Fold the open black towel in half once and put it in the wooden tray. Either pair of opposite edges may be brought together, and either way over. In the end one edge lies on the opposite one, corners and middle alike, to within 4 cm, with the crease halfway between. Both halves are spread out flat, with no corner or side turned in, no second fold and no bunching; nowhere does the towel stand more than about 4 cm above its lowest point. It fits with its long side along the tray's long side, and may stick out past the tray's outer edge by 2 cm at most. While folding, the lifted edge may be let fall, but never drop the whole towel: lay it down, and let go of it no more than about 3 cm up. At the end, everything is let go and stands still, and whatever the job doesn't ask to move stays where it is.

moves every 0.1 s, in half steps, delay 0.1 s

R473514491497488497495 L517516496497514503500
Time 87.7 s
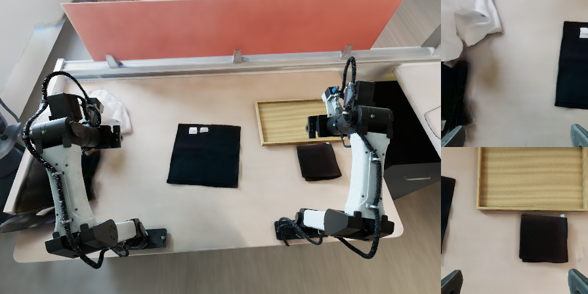C562 R585663353498587550600499507094 L409664345498589546600501504094

R449526483494478493495 L533530492493528506500
R445526482494476493500 L538530492494530508500
R442520478497472490500 L542524491498536510492
R443516476501472487500 L542518491502540512492
R450514480501476487500 L535514493504536512495
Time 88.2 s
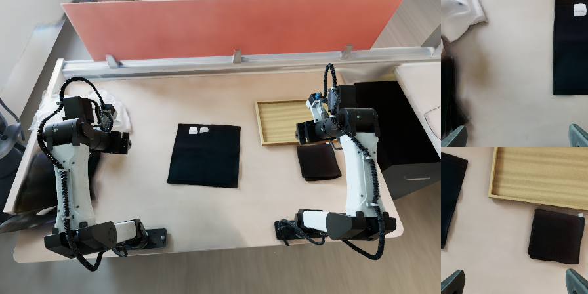C562 R575669350492590542598499521090 L415672343503592538599501489089

R447518481501474487492 L537520494504538512495
R446522480501474487492 L539524494503540514500
R453520483500476489500 L534518497504536512500
R451520482500476489495 L534520497502538512500
R449522483500474489495 L534526497501540513500
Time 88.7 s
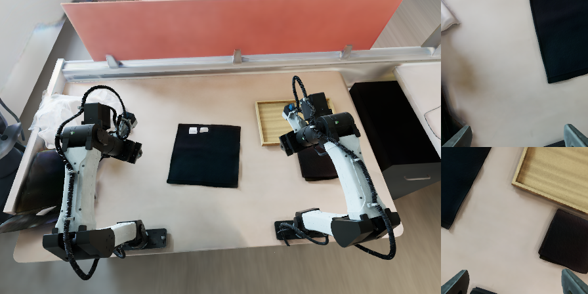C562 R563676346489593535591495542081 L424679341508594533594504466082

R452522485502478490500 L530524495502536512500
R450526484499476491500 L533526494502538512492
R447532487497476490500 L532526496504540512492
R453528489499480491500 L529522497504536512495
R448536490496478490492 L529528497502538512495
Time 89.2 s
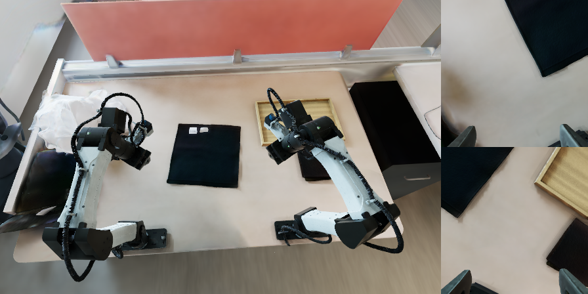C562 R551682341487595529580492559078 L431687338510596525583506445075

R444542488496476490492 L529532497502540512500
R452536491496478490500 L527530498500536511500
R448542490496476490495 L528534496500538511500
R446544489496474490495 L530538500497540512500
R453540489497476490500 L524540499496536509500
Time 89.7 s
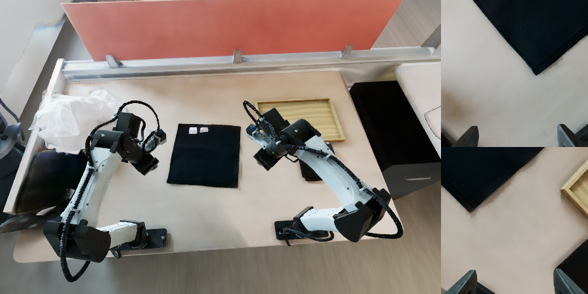C562 R540689338488597522569492572067 L437694336511597520568508427070

R449546488496474490500 L526544500495538511492
R446548489496470488500 L526550500495540511492
R453544489496472490500 L526544500495536511495
R453552487496468490492 L524548499494538510495
R451554487496466490492 L523552501494542510495
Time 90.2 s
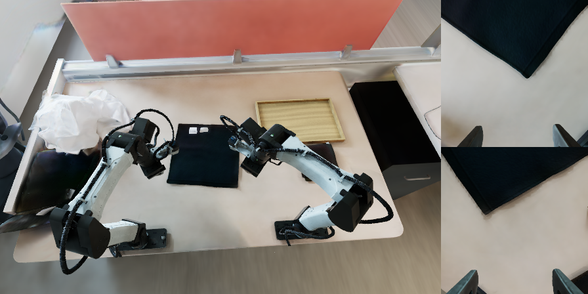C562 R530698335490598515555493583064 L443703335509599513549507413061

R456548486496470490495 L520546499495536511500
R454556485494468489495 L518552499494540510500
R454562485492466488495 L518554499494542510500
R461556484493468491500 L513548499494538510500
R464562483493468491500 L514552497494538510492
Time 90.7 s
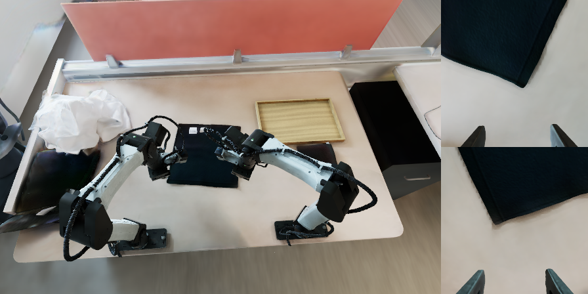C562 R521708333494599509538494592054 L447713334506600506528504404058

R469560485492468493500 L512550498494538510492
R469560485492468493500 L510550497494538510500
R479546487492476494500 L505538498494528508500
R486540486493478495492 L501530498497524507500
R489534485493480497492 L499526497498522506495
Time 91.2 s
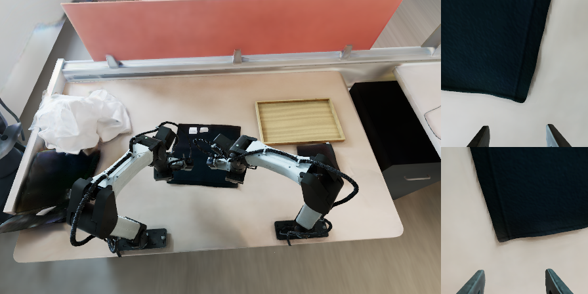C562 R516719332497600506524495597052 L449722334503600502510502400051

R492538482492480494495 L499530493495522507500
R492538482490480494500 L499528493493520506500
R495534481490482494500 L500524494493518506500
R495530481491484496500 L499522493495518507500
R495526481491486496500 L499522491495516507500
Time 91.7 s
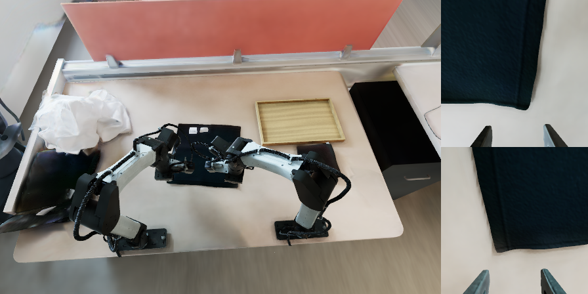C562 R514724333498600505516496599046 L449725335502600501500501400046

R496528479491486496500 L497522490493516506500
R496528479489486495500 L497520490493514506500
R498522480491488496500 L497514490493512506500
R499516480491490496500 L496510490496508505500
R499512480493492497500 L496508490496506505500
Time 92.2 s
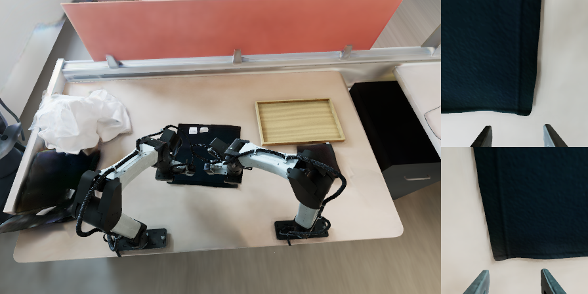C562 R514727333499600504511496599046 L449728335501600500495500400046

R500510478491494496500 L496508490494506504500
R500510478491494496500 L496506490494506504500
R502510479491494496500 L496506490494504504500
R503508482493494497500 L497504490497502503500
R504506484494496498500 L497502490
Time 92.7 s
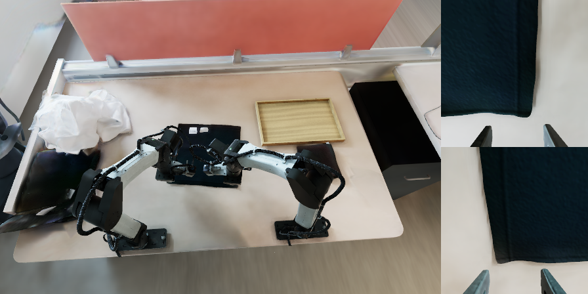C562 R513727332499600503509498600046 L449729335500600500492500400046

R506504490 L497502492
R505502493 L496500494
R506500496 L498498495
R505500498 L498498495
R505500498 L498498495
R505500498 L498498495
R505500498 L497498497
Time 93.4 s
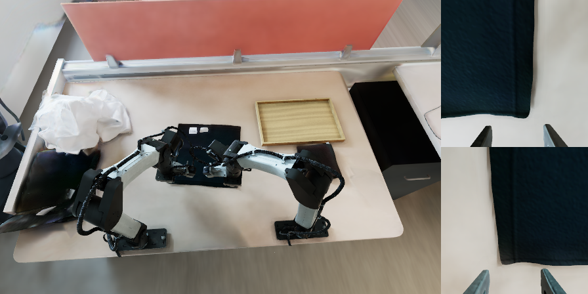C562 R513728331499600501508499600046 L449729334499600499492499400046

R504500500
hold
hold
R499516493 L497516497
R496530488500502500500 L497532492500502500500
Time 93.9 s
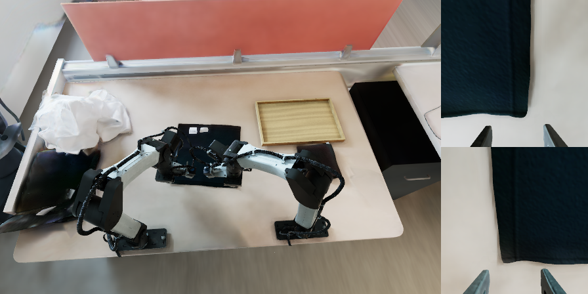C562 R514728330500600500508500600046 L449729333499600498492498400046

R493538486 L496538494
R482536497504504506500 L503534510507502499500
R475528507507506509500 L508530523510502496500
R474522511507508509500 L509528525510502496500
R473520513507506509500 L510528523509502495500
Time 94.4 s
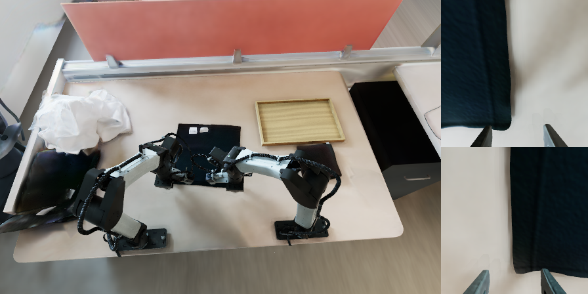C562 R516735326504600497507503600046 L447735329497600494491494401046

R476514512507506509500 L510518523509502495500
R478514511507506509500 L510518523508502497500
R478516511507506509500 L508520523508502497500
R478514511507506509500 L507520520508502497500
R478514511505504509500 L507518520508500497500
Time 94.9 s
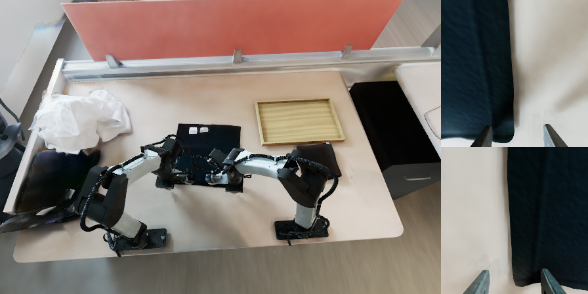C562 R516737326503600498508502600046 L447738329498600495491495401046

R478514511505504509500 L507516520508502497500
R478514511506504507472 L507514520508500497472
R480512511506504507472 L507514520508500497472
R481512509504504506486 L507512514503502497486
R482512508504504506500 L507512509
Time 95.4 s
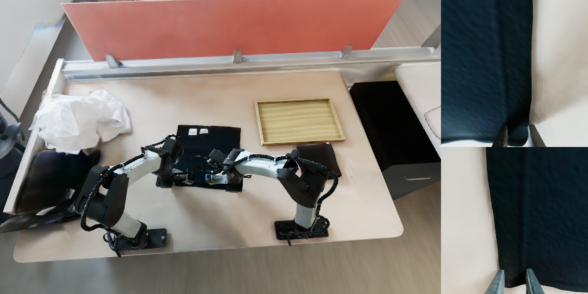C562 R515738327503600499508501600019 L447739331497600497491497400019

R482512508504504506500 L507512509
R484510507502504505500 L507510509
R484508507502502505492 L510510508502500496493
R486508507502502505492 L510508508503500497493
R486508507504502506494 L508506506502500496495
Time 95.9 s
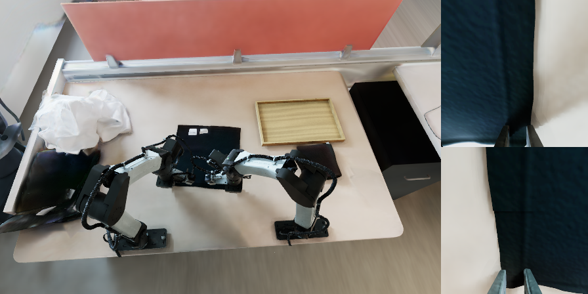C562 R515738326503600498509501600015 L447739331497600497490497401015

R487508510504502506500 L506506507
R487508512504502506500 L507506505
R487506512504500506500 L507506505
R487506512504500506495 L507506505502500496495
R487506512504500506495 L506506507502500496495
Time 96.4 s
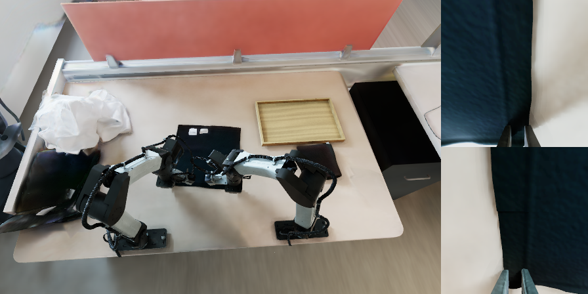C562 R515738326503600498509502600011 L447739331497600497490497401011

R486506514506500507500 L507506505
R488506514506502507500 L507504505
R488506514507502505500 L507504505
R488506514507502505500 L507504505
R488506514507500505491 L507504505502500496492
